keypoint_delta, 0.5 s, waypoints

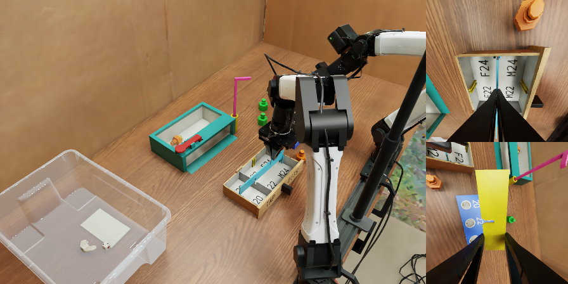R 311 614 943, -61 78 13, -54 -54 64, 33. L 183 710 741, -4 100 -1, 74 3 -68, 2. Camera 779, 0 66 75, 100 0 0

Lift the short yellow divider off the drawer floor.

R500500499496497506503503497 L499501500502500500509501494
